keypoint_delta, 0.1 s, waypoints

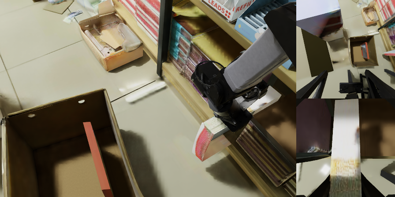R 255 669 405, 47 84 28, 53 0 -85, 44. L -403 267 175, -13 87 48, 97 0 26, 92. Camera 439, 0 82 57, 100 0 0

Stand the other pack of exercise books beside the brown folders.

R505497495489499529527493471 L500500500
